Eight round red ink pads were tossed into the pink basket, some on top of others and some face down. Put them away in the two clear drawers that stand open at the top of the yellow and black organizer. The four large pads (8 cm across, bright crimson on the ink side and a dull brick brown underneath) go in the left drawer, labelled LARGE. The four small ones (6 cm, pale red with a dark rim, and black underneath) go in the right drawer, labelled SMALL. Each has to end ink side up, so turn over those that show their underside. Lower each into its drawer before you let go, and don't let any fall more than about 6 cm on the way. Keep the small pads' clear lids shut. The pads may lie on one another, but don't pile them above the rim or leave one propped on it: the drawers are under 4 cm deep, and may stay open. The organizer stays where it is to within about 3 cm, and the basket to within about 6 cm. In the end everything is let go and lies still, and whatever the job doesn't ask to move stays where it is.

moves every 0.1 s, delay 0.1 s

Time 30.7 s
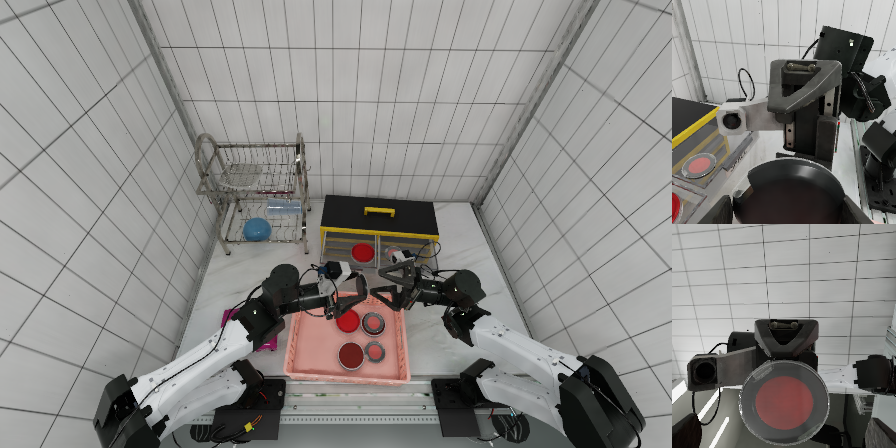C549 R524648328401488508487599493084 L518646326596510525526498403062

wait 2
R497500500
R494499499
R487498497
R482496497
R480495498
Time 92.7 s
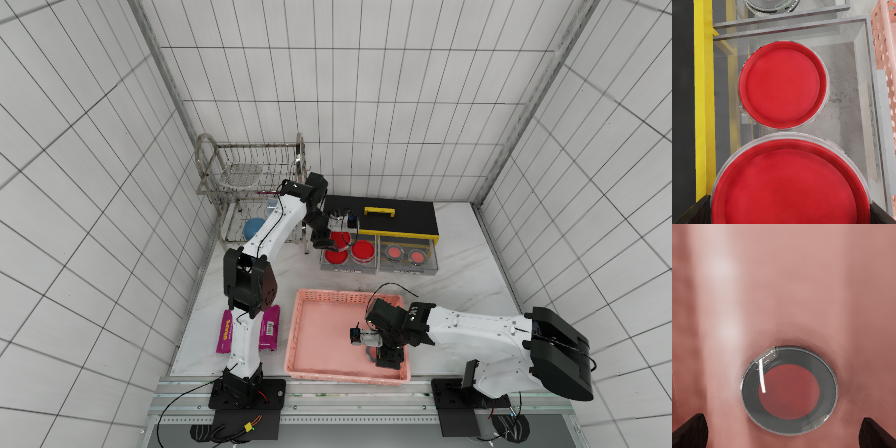C549 R532712308476597501507501600077 L503674379552585502486511402082

L500503496496499499490
L501501497
L502501497
L502501498
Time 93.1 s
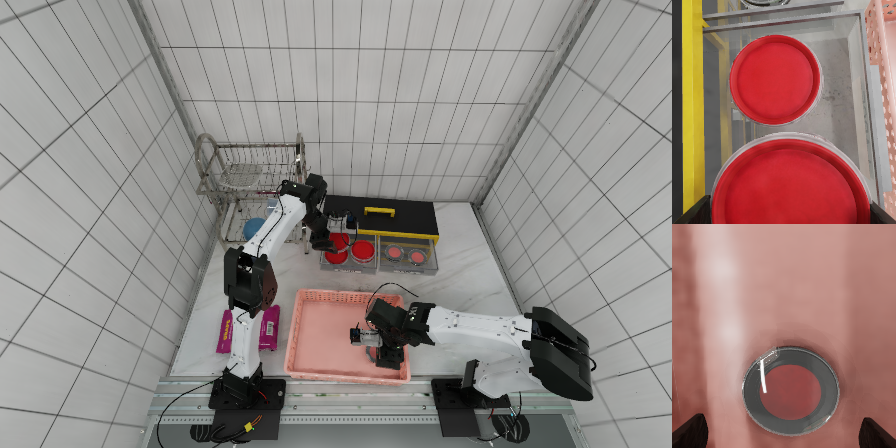C549 R532712308476597501507501600077 L503675378552586500486509401082

L502501499
hold
hold
hold
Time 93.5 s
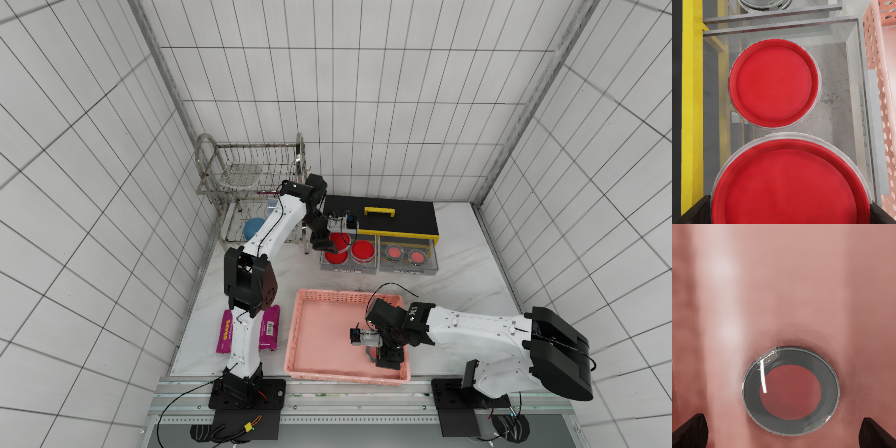C549 R532712308476597501507501600077 L503675378552585500487508401082

hold
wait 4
R499502501 L500503499
R499505502 L499506498499501501490
R498511502 L498511498498500501490
